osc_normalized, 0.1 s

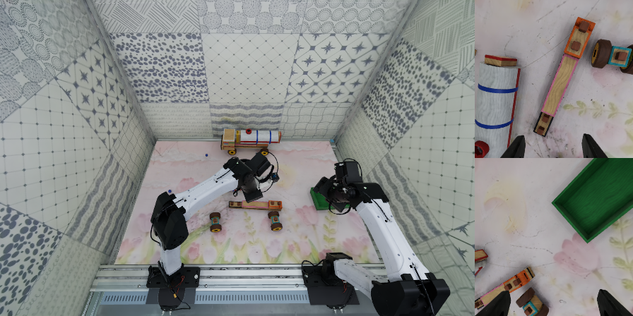R 258 -298 195, 45 2 -89, -59 -75 -31, 75. L 281 -15 175, 22 -25 -94, -94 -31 -13, 50. Camera -112 59 894, 63 -1 -78, -1 -100 0

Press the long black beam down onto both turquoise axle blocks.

[0.000, 0.000, 0.000, 0.000, 0.000, 0.000, -0.74, 0.018, -0.022, -0.082, 0.036, 0.028, -0.066, -0.14]
